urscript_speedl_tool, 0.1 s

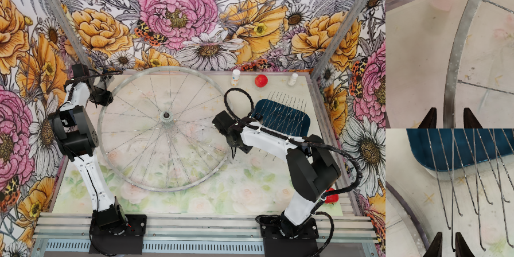R 211 845 443, 40 82 42, 73 0 -69, 16. L -390 850 656, 14 87 47, 93 5 -37, 31. Camera 928, 0 86 51, 100 1 0

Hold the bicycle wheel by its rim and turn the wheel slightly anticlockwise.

speedl(in_tool([0.000, 0.000, 0.000, 0.00, 0.00, 0.00]), a=5) # right
rq_move(212) # right
speedl(in_tool([0.000, 0.000, 0.000, 0.00, 0.00, 0.00]), a=5) # left
rq_move(191) # left
